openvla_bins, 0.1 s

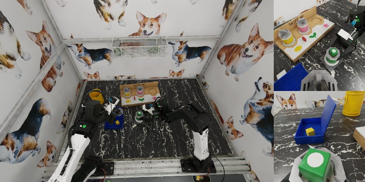R 24 179 907, -97 16 18, 0 -75 66, 54. L -113 117 736, 57 -17 80, 75 50 -43, 8. Camera 878, -1 -64 -77

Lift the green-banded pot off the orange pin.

128 123 122 128 128 128 120 128 128 128 128 128 128 0
